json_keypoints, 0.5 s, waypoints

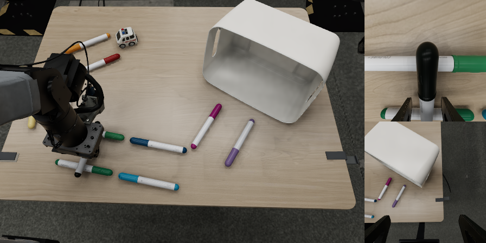R 278 -277 314, 47 1 -88, -2 -100 -2, 92. L 234 220 21, -4 2 -100, -18 -98 -1, 39. Camera 45 -12 567, 44 3 -90, 3 -100 -2
{"right": {"points": [222.0, -277.7, 420.0, 279.4, -220.8, 315.0, 277.3, -333.0, 313.0]}, "left": {"points": [239.4, 217.7, 141.0, 228.9, 190.6, 20.9, 239.3, 248.4, 21.3]}}

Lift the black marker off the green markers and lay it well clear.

{"left": {"points": [250.7, 215.5, 170.4, 248.9, 206.6, 50.4, 252.4, 226.3, 50.5]}}
